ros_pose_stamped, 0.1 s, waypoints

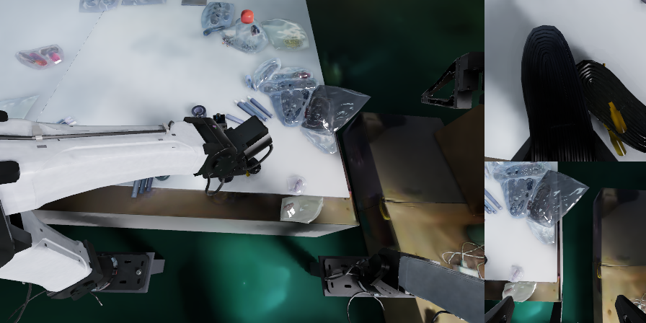R 270 -352 315, 47 1 -88, 0 -100 -1, 95. L 267 39 52, 39 5 -92, 13 -99 0, 45. Camera 33 -5 548, 44 -1 -90, 2 -100 2
right_pose: {position: {x: 0.2698, y: -0.3522, z: 0.3154}, orientation: {x: -0.970, y: 0.000, z: -0.243, w: 0.005}}
right_gripper: {position: 0.0946}
left_pose: {position: {x: 0.2666, y: 0.0389, z: 0.0516}, orientation: {x: -0.977, y: -0.063, z: -0.201, w: 0.014}}
left_gripper: {position: 0.0454}

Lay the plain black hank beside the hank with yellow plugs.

left_pose: {position: {x: 0.2646, y: 0.0428, z: 0.0376}, orientation: {x: -0.958, y: -0.198, z: -0.204, w: 0.050}}
left_gripper: {position: 0.0295}
